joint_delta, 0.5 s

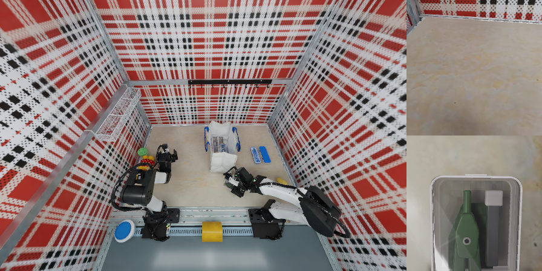R joints 41 69 23 -23 -7 -16, 159 -141 17, 20 32 -93, 85 -52 0, 61. L joints -4 90 21 49 -15 -2, 388 321 108, 93 19 -32, 19 -98 -3, 91. Camera -122 58 895, 64 0 -77, 0 -100 -1

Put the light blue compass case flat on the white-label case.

R489414562347497489501
